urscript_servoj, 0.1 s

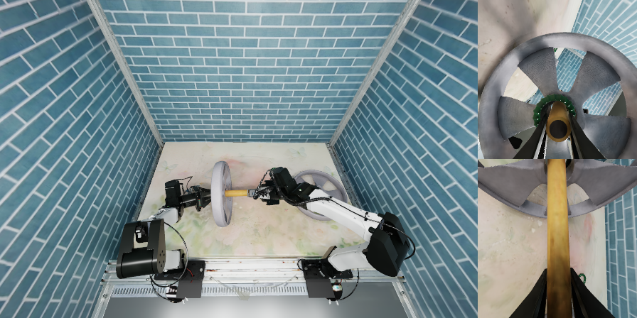R joints 41 82 59 -25 -7 -57, 284 -35 157, 42 51 -75, 86 4 50, 29. L joints 7 80 25 20 70 -89, 286 180 138, 38 -90 -20, 56 6 82, 29. Camera -109 75 879, 63 -2 -77, -1 -100 1
servoj([0.7145, 1.4290, 1.0256, -0.4440, -0.1164, -1.0015]) # right
rq_move(175) # right
servoj([0.1189, 1.3890, 0.4323, 0.3413, 1.2235, -1.5527]) # left
rq_move(175) # left

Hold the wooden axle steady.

rq_move(255) # right
rq_move(255) # left
